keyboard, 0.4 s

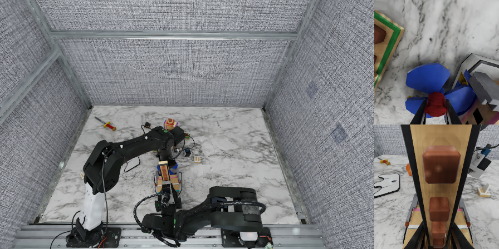R -78 782 303, -12 20 97, 99 -1 12, 31. L -90 824 423, 0 100 0, 32 0 -95, 24. Camera 869, 0 77 64, 100 -1 0

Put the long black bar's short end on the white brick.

R> a1 r5 w8 i2 e2 x31 L> x24
